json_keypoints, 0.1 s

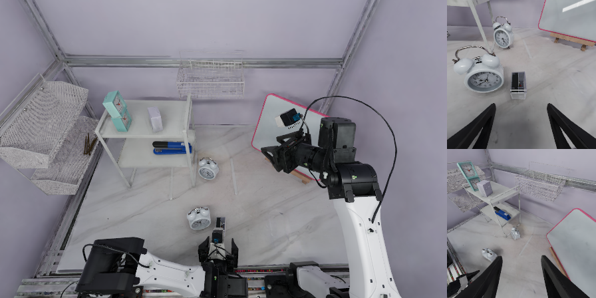R 284 -202 403, 70 55 -45, 61 -79 0, 59. L 127 -54 83, 89 -12 -44, -11 -99 5, 80. Camera -124 -47 879, 64 -3 -77, -2 -100 1
{"right": {"points": [199.6, -268.3, 457.4, 259.9, -171.3, 403.4, 308.4, -233.5, 403.4]}, "left": {"points": [20.6, -39.0, 135.5, 122.0, -103.1, 85.4, 132.8, -4.0, 80.0]}}

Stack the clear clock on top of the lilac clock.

{"right": {"points": [202.4, -267.9, 461.9, 260.5, -167.5, 411.7, 311.7, -228.6, 411.9]}, "left": {"points": [21.1, -34.6, 129.9, 123.8, -95.8, 78.6, 133.9, 3.9, 77.9]}}
